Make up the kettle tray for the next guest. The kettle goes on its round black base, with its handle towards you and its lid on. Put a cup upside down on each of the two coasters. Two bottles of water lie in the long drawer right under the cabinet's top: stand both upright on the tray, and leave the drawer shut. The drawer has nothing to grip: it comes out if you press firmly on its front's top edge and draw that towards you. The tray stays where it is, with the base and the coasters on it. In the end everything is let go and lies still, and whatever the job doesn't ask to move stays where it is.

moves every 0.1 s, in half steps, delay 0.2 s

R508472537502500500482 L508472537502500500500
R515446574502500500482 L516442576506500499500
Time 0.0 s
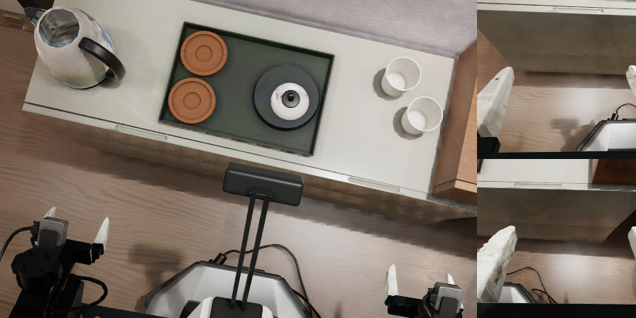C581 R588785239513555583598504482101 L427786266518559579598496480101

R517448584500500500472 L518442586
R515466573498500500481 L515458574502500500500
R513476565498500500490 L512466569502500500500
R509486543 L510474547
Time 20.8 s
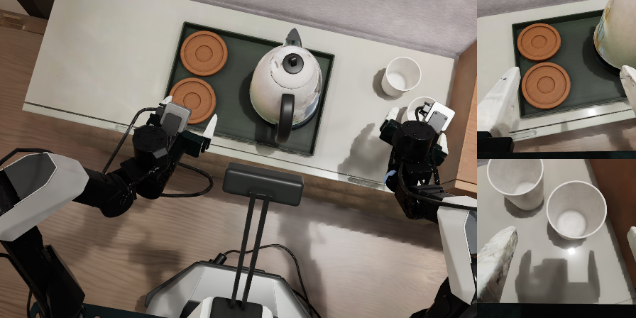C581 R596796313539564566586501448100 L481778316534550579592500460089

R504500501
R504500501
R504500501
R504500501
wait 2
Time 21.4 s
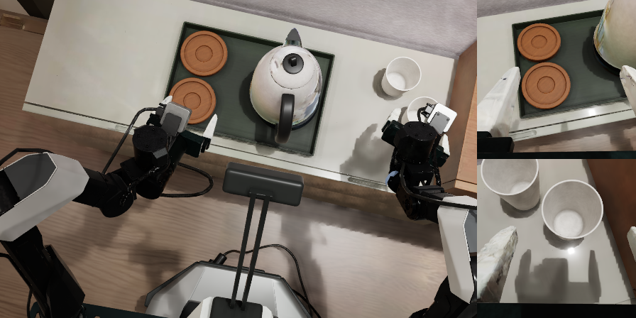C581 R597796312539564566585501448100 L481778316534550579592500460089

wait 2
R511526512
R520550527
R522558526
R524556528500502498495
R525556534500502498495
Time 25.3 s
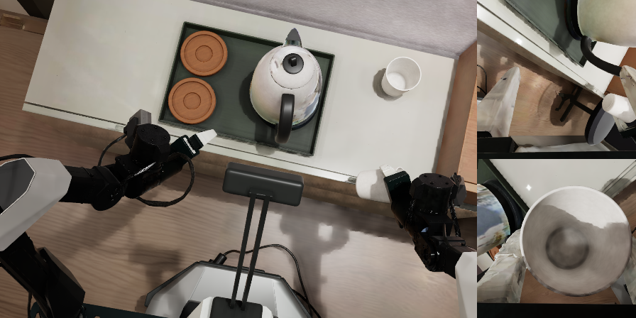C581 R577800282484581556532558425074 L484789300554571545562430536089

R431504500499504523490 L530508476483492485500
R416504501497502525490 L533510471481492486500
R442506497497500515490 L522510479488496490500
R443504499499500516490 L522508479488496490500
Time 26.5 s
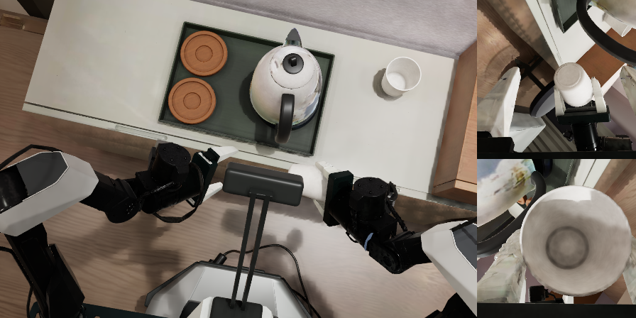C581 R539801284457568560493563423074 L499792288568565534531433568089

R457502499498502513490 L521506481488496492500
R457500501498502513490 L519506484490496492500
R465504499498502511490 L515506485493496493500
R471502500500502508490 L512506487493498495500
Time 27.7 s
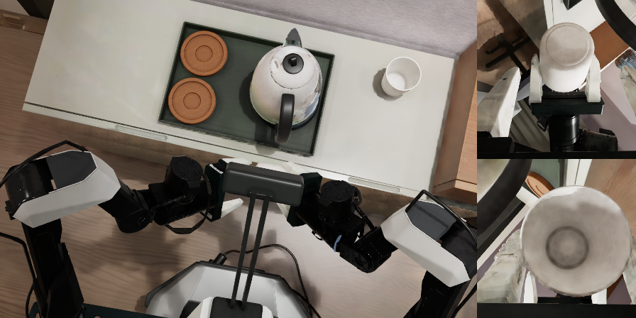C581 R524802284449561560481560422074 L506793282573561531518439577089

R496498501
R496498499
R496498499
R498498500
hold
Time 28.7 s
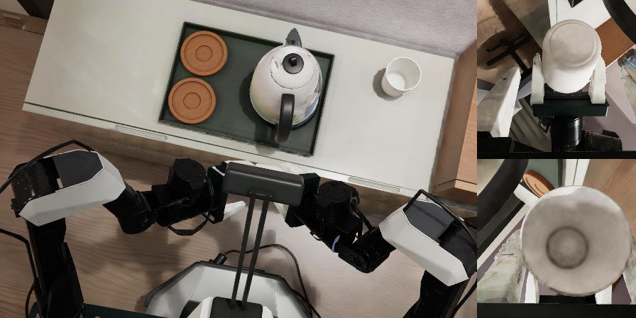C581 R523802284449561560481560422074 L508796281573561529519440578089

L531526520
L522518518
L511508512500498500460
L504502511500498500460
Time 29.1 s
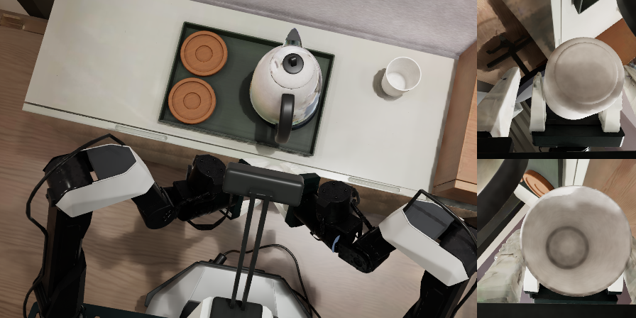C581 R523802284449561560481560422074 L516803284573562529520441578089

L500500508500500500460
L499502504500500500460
R500496500500500502528 L498502502500500502460
R504494497500500502528 L498502502500500502460
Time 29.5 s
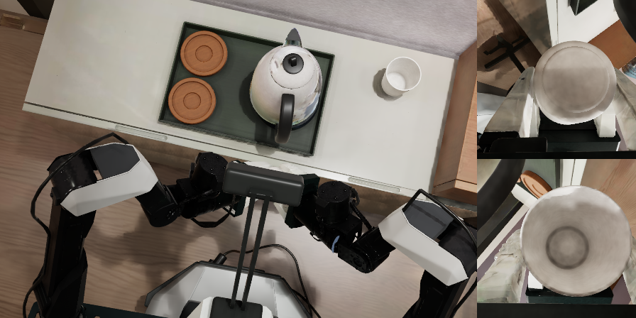C581 R523803284449562559481559422074 L517803285573561529519440578062

R515484485500500500523 L492496502
R525474472500498498506 L486488503
R538466466502494491500 L473486506507504507490
R548468466503492485500 L463480510512508510490
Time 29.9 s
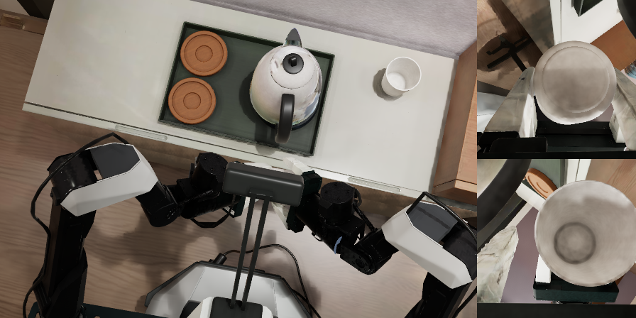C581 R524800283448560561480560423100 L516803285573562529520441578062

R553476481506488478500 L457482519518510517490
R552484494509484472500 L454486526522514520490
R554494503508484468500 L455490532525516521490
R555496511509484465500 L456490533527514523490
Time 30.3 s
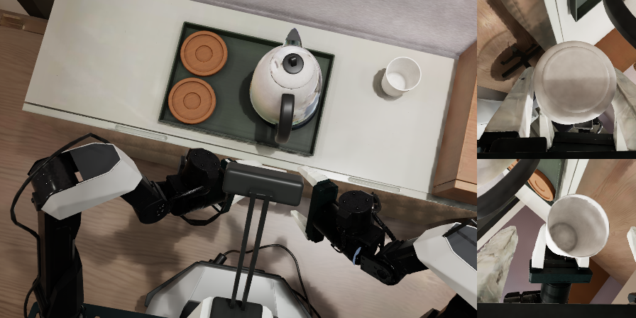C581 R533795278451564559494565424100 L510801286569566529532436570062

R556496513509486465500 L458490535525514523490
R556496513509486465500 L458490535525516523490
R555498511509484465500 L457490537527516523490
R555498511509484465500 L459490537527514523490
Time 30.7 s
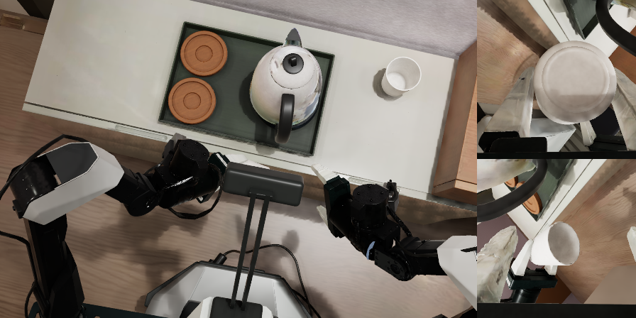C581 R543794280460571558520569430100 L501801291561572532552432552062

R555498511507486464500 L458490535525514523490
R557498511509486463500 L458490535525516521490
R555496511509484465500 L457490537527516523490
R557498511507484466500 L456490535527514523490
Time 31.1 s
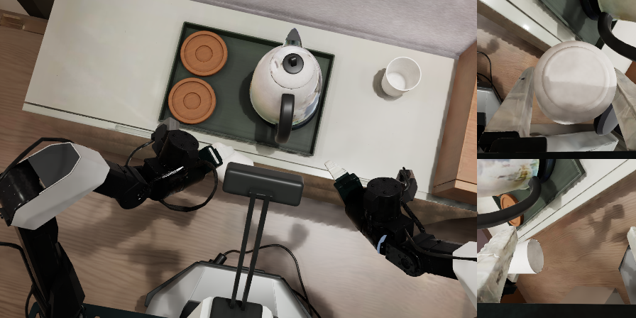C581 R553793283471575560546566440100 L493800297554576537570435531062

R555500517509484465500 L459492539525514523490
R554502524509486465500 L462494542525514523490
R553506538508486468500 L471496559525514523490
R550506553508486470500 L482498571525514521490
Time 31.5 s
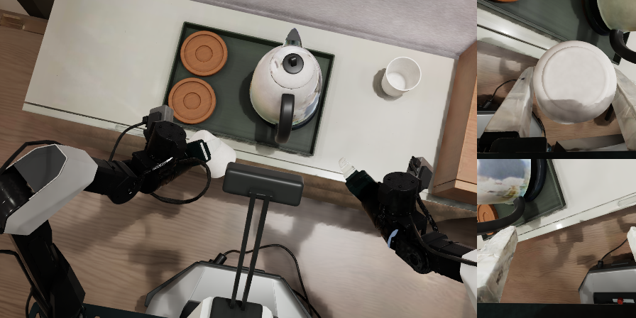C581 R563792286482576563569555453100 L485799303547576544583444509062

R537508541504492479500 L491498557517508513490
R531512541502494481500 L497504554513506512490
R533512552505490476500 L499504566517510515490
R536514558505490476500 L501504573517510515490
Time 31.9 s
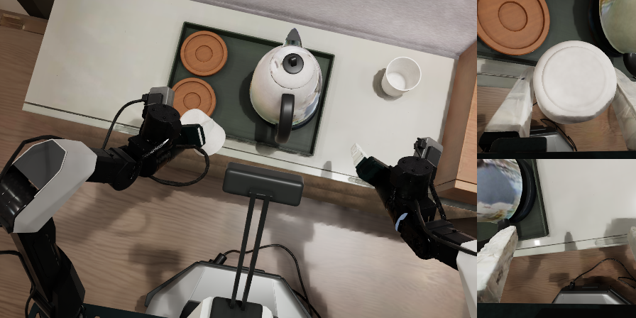C581 R571792295490574566582544463100 L482798314542575551589455493062

R536516558503490477500 L501506573518510517490
R537514562505490476500 L501504577518510517490
R536514558506490478500 L503504573517510515490
R536514558503490477500 L501504573517510515490
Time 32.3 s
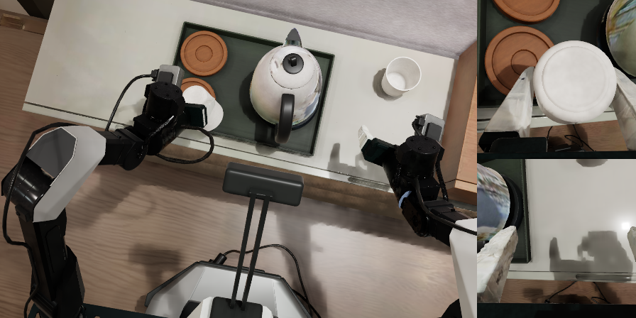C581 R578793307497572569591531472100 L483799328538573557592468480062

R539514561503490475500 L501506575518512517490
R535514560506490478500 L501504573518510517490
R534516554504490481500 L501508573517510515490
R533514550504490481500 L500508571517510515490
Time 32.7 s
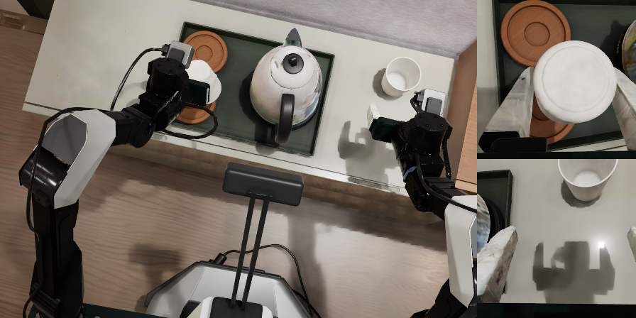C581 R585795321503568574597515482100 L484800344535569563593484467062

R529512543503492483500 L499510564515508513490
R521510531502496487500 L502514549510506510490
R514510520500498492500 L502516538507504507490
R511508512499498494500 L500516531505502505490
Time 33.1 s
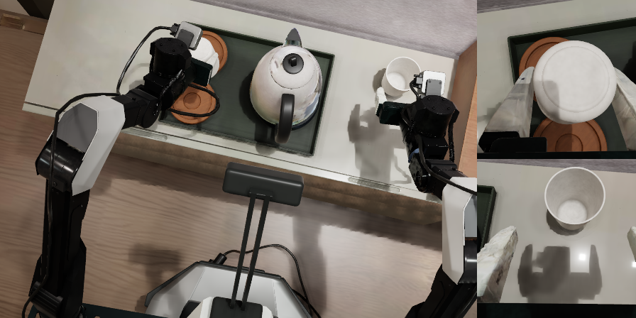C581 R590796330506564576599504489100 L484802356533566567591496459062

R510506508499498494500 L499514525505502503490
R507506503 L499506515
R506508499 L498506511
R504508497 L500508510
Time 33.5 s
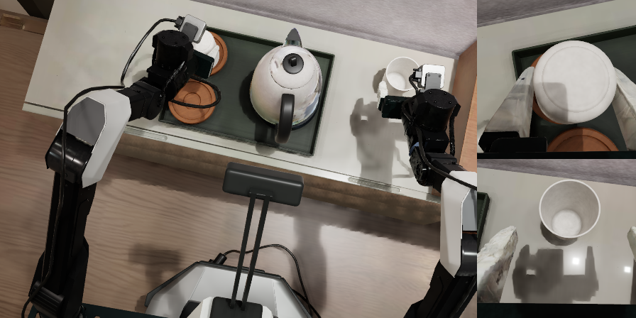C581 R591796332507563577599501490100 L484806359533566568590499457062

R504504497 L500508512
R504504497 L500512510
R504504497 L500506508
R502504498 L500502508
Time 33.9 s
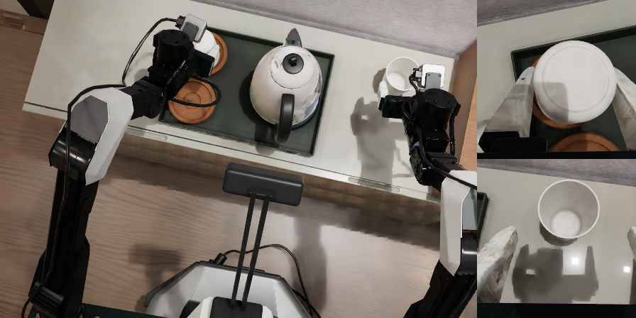C581 R591796333508563577599501490100 L485808360533565568590499457062

R500504498 L500502508
R500504498 L499498506
L499498504
L499496504
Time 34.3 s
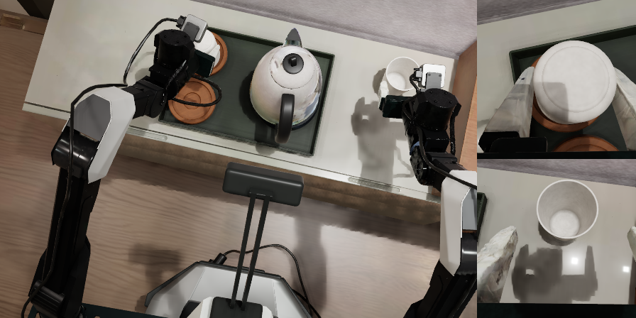C581 R592796333508564577599500490100 L485809361533565568590499457062

L499496504
L499496504
L499496504
L499496504
L498496502
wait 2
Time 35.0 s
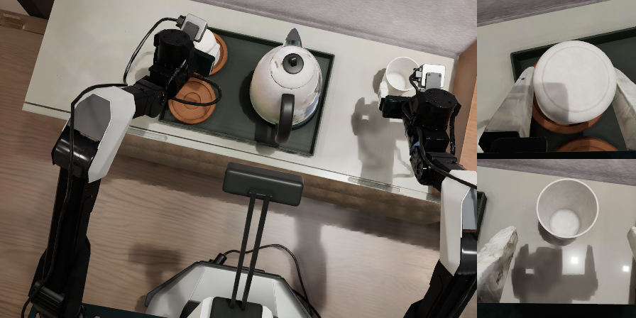C581 R592797333508564577599500490100 L484809362533565568590499457062

hold
R501524516 L500504500
R503548534 L498508500
R503556536 L498508500
R502556538 L498510498
R503554544 L500508498
R502542540 L499502496500500502527
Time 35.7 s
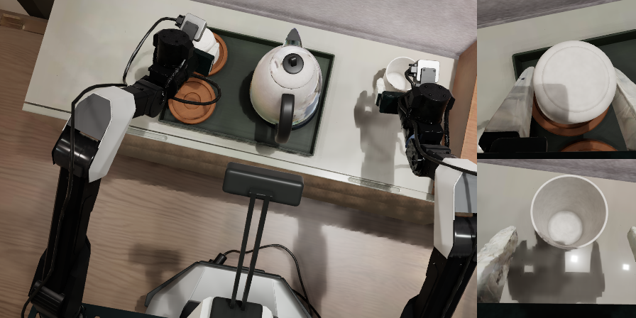C581 R592807338508565575599500490100 L484809362533564569590499457062

R502536528 L499498494500500502527
R502516518 L492480483498500500522
R500504512 L487468468
R500498508502500500460 L485450454495498497500
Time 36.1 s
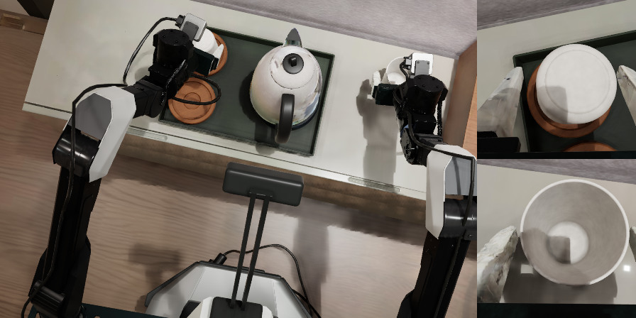C581 R592815344508565575599500490100 L484809362533564569590500457086

R499496506502500500460 L486448444493494493500
R500496502502500502460 L493464455493496495500
R498494502502500502460 L498476449488494490500
R500492500502500500460 L499480437480488484500
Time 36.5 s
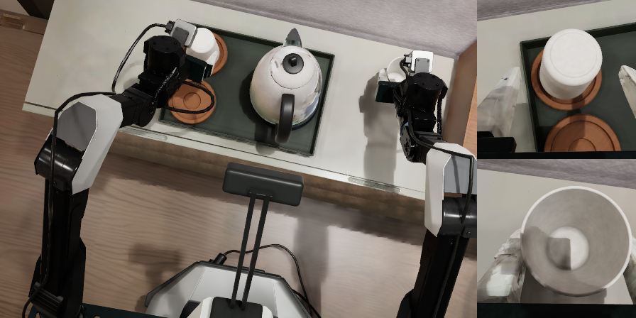C581 R593814345508564576599500490074 L480799354533564569592496460088

R497478496500500502460 L501490424474486481500
R494468493 L504486428473484477500
R489456478500504508490 L504488428473484477500
R483452465499508516490 L506492427473484477500
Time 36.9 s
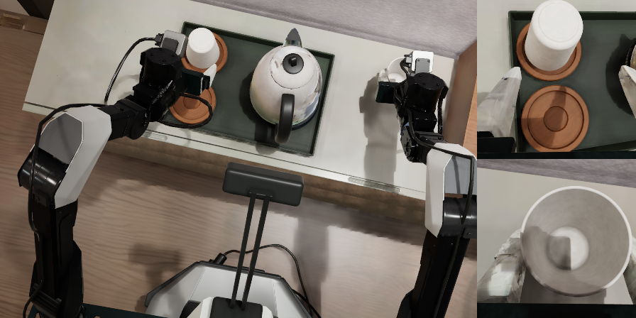C581 R593813344508566575599500490074 L480796343535570562594476474088

R471464447495512524490 L506492429475486479500
R465474438493514528490 L506492431475488479500
R472486453496508519490 L504496448483492485500
R472488453496508519490 L502496451483492487500
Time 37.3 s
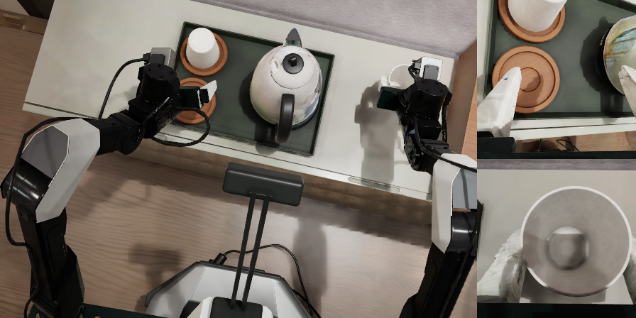C581 R589807335504569573597515480074 L481794330540573555590457491088

R468488441493512526490 L505496444478488482500
R470486451494508522490 L505494452483492485500
R470484451494510522490 L504494450483492487500
R467486439493514528490 L504494442478488482500
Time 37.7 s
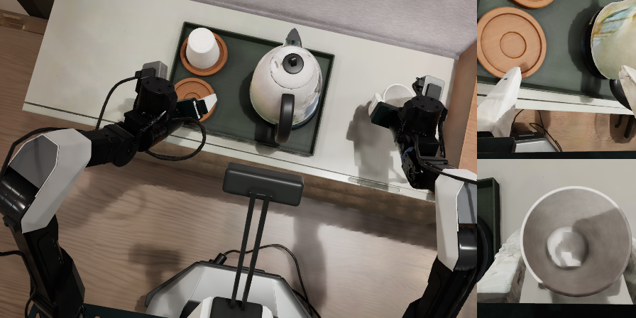C581 R584805324500572569592527472074 L481793323544575550585448504088

R471488449494508522490 L502496449483492485500
R471488449494508522490 L502496449483492485500
R466486442495512527490 L505494444478488482500
R471488449497508523490 L505494452483492485500
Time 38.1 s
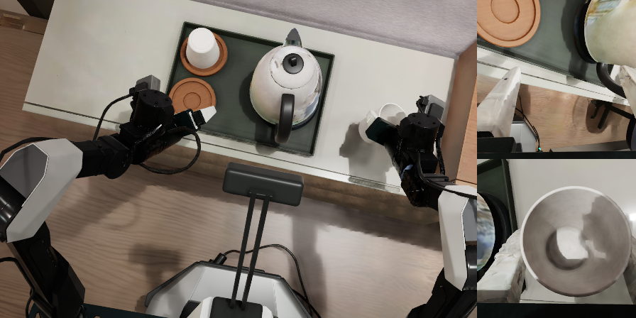C581 R579804314494575565584540462074 L482792314548575545577439519088

R471486449497510523490 L506494452485492485500
R468486441493514528490 L510496447480488482500
R472486451496508521490 L509498453483492487500
R472486451496508521490 L518500458485492485500
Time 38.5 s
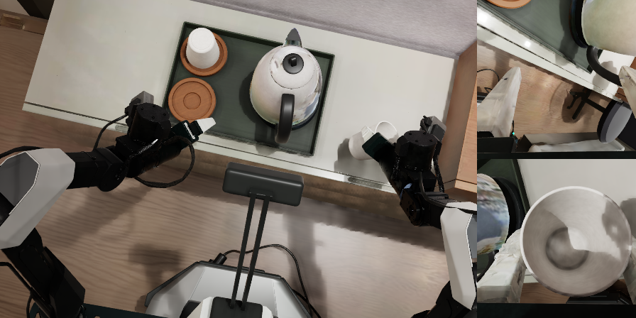C581 R575803305487577563573550454074 L483791306553575541568434532088

R468486441493514528490 L528502456480488482500
R471488449497510523490 L523506461483492487500
R464488454497510525490 L533508461483492485500
R453490448492514532490 L544512454478486480500
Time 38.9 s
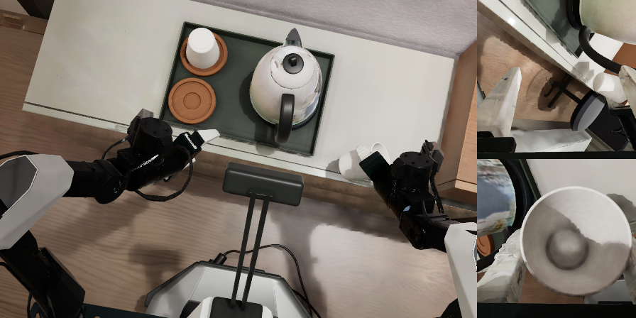C581 R570802294480577560560558445074 L487790299558572537556431545088

R466490464496506519490 L531516461483494487500
R457494480496508521490 L531516461483494487500
R440496486494516530490 L542512457478486480500
R422498487493514534490 L551516449475486479500
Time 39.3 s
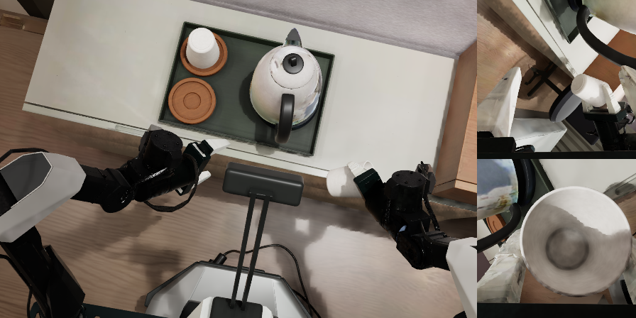C581 R563801286472576559544564437074 L493791293564569534543431558088

R416506490490512533490 L546520446476488482500
R440504498494506522490 L529514461485494489500
R440504498494506522490 L522510469488498492500
R431502500494514530490 L523510473486494491500
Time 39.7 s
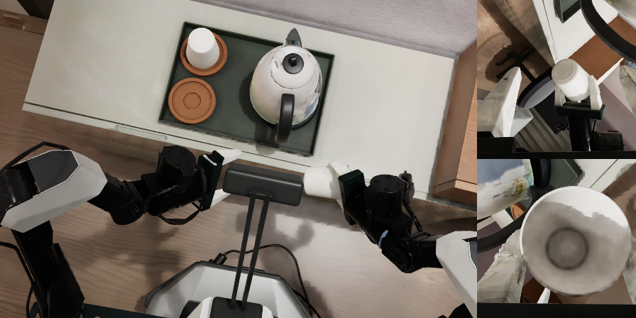C581 R550800284464572559522568430074 L502793286570564532525436572088

R443500499497508523490 L518506476491496494500
R445506493494506520490 L508510480
R444502497492510522490 L503506487498500500500
R443500499496508521490 L502504491
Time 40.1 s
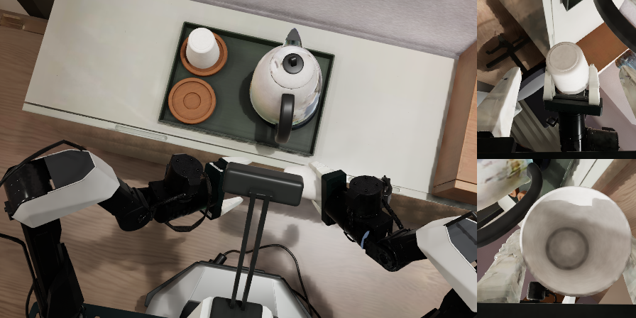C581 R539802284457569559505567426074 L506793283573562531519439577088

R465502499498504513490 L500506490
R471500500498504511490 L500504492
R471498500497506513490 L500504492
R469496500498504513490 L498502492
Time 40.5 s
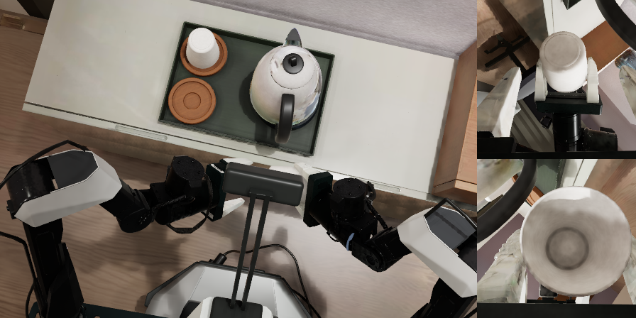C581 R531803284453566559494564423074 L506793283573561531518439577088

R473498499498504511490 L499504494
R478498500500504508490
R482496502500502508490
R482496502500502508490
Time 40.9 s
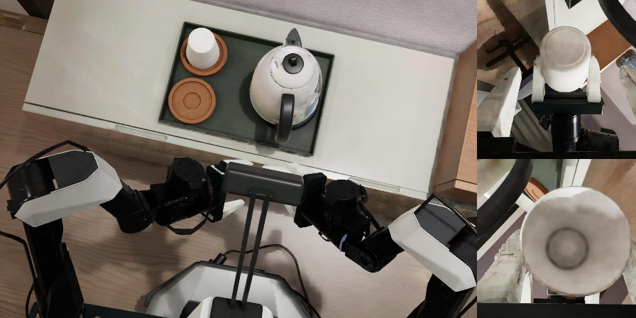C581 R526803284450563559486562422074 L506794282573561531518440577088

R482494502500504508490
R480494502500504508490
R488496500
R492496502
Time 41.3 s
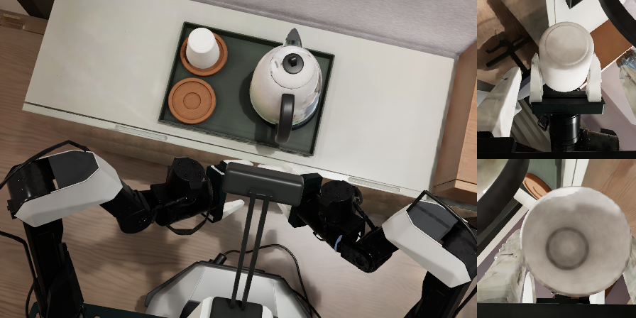C581 R524803284449562559482560422074 L506794282573562531519440578088

R496494501
R496494501
R496494501
R496496501
R498496502
hold
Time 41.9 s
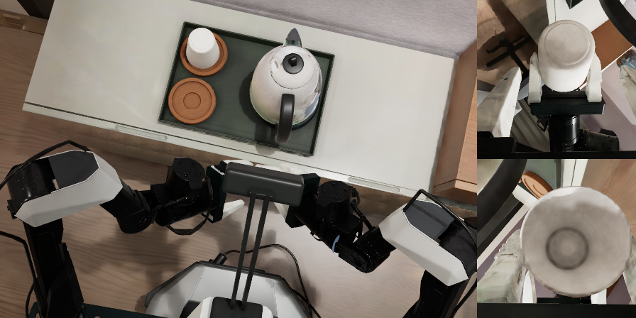C581 R523803284449562560482560422074 L506794282573562531519440578088

hold
L520516508
L540534514
L546544517
L543538522
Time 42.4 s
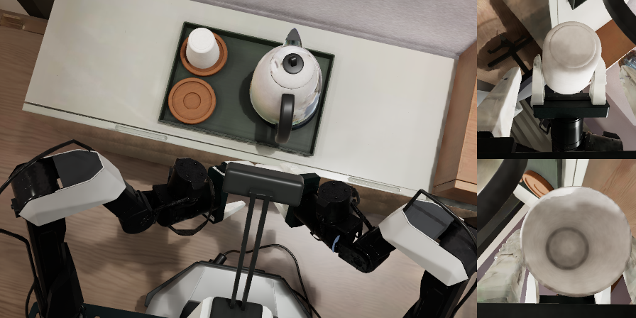C581 R523802284449561560481560422074 L508796281572562530520440578088

L531526520
L522516518
L511508512500500498460
L506500509499500496460
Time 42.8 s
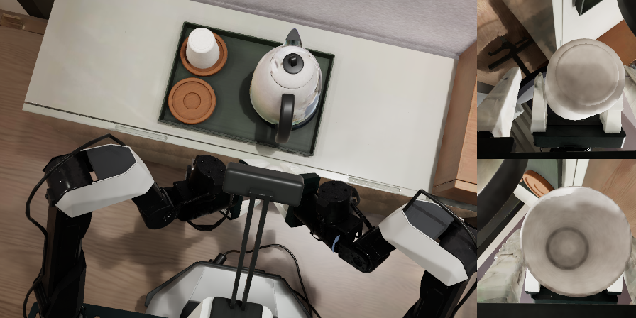C581 R523802284449561560481560422074 L515803284572563529520441578088

L502498508500498498460
L500500502500500500460
R502496498500500500528 L500500502500500500460
R503496495500500500528 L500500502500500500460
